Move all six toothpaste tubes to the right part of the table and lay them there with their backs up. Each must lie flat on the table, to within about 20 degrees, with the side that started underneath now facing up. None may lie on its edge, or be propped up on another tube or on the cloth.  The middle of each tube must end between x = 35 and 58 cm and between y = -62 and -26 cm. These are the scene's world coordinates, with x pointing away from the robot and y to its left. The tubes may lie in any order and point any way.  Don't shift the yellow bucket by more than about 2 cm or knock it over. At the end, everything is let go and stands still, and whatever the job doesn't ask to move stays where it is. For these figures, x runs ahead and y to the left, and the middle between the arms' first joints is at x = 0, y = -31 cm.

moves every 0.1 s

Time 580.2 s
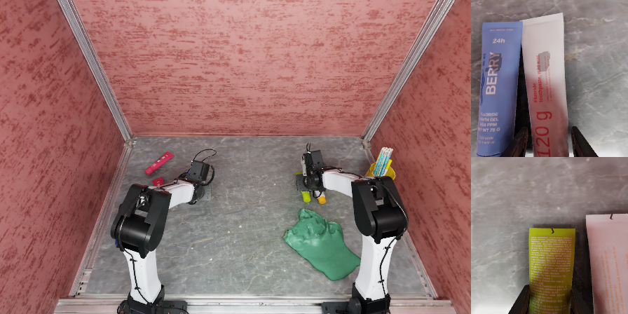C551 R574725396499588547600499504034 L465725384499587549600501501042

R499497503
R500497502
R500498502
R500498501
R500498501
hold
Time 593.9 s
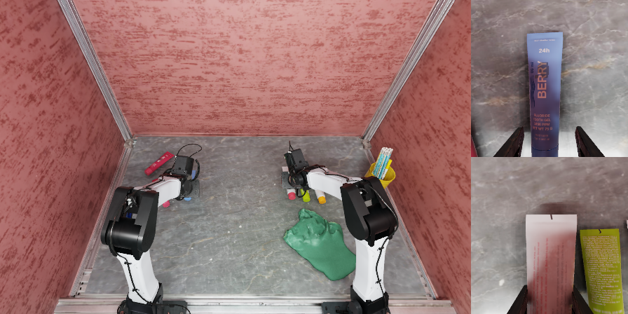C551 R559722396501586550600499501036 L454721385498588548600500503050

R500512497497498501490 L497512502
R500511497 L497513501
R500507498 L496511500
R500505499 L496509499
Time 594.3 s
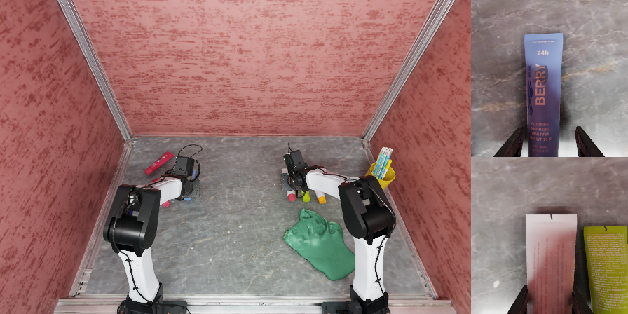C551 R559724396501587549600498502036 L454723387498588548600500503050

R500504498 L496507497
R500504498 L496506497
R500504498 L496507496
R500505498 L496507496
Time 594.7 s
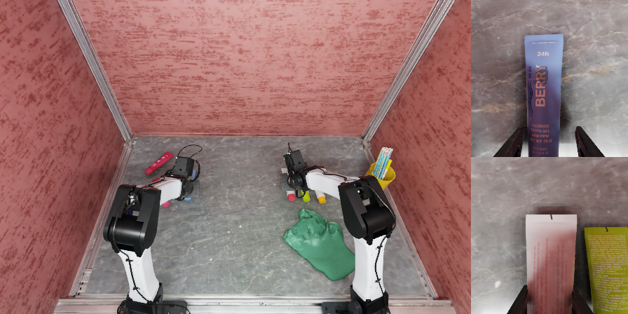C551 R559724396500587549600499502036 L454724387498587549600500503050

R500505498 L496506496
R501505497 L498504498
R501504496
R502504497
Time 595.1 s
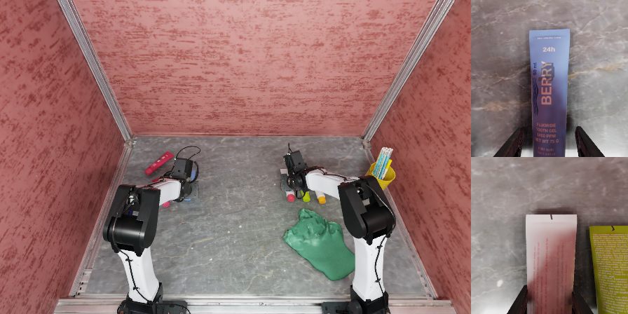C551 R558724396498587549600500503036 L453725386498587548600500504050

R502501498
R501500500
hold
R501500500500501499514 L501500499500500500460
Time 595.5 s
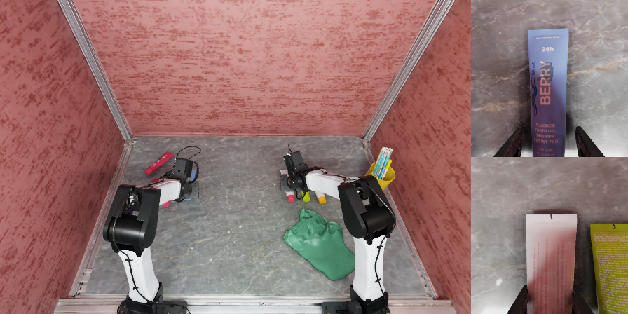C551 R558725395498588548600500503036 L453725386498588548600500503041

R501500500500501499513 L500500499500500500460
R501500500500501499512 L500500500500500500468
L500500499500500500474
L500500500500500500474
